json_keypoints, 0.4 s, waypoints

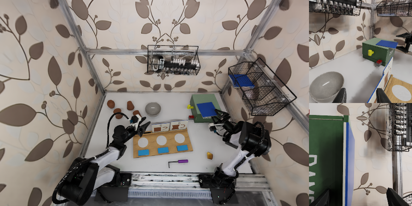R 393 -357 150, 85 53 2, -3 1 100, 73. L 289 115 218, 67 -75 1, -75 -67 0, 38. Camera -124 55 898, 63 1 -77, 1 -100 -1
{"right": {"points": [291.1, -421.1, 147.6, 394.0, -357.7, 103.5, 391.1, -356.5, 196.4]}, "left": {"points": [209.3, 204.5, 216.9, 267.3, 95.4, 217.8, 310.9, 134.3, 217.8]}}

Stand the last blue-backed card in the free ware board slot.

{"right": {"points": [293.7, -418.2, 134.8, 392.8, -350.7, 88.9, 393.1, -350.9, 180.4]}, "left": {"points": [209.3, 204.5, 216.7, 266.8, 95.1, 218.0, 311.3, 134.7, 218.0]}}
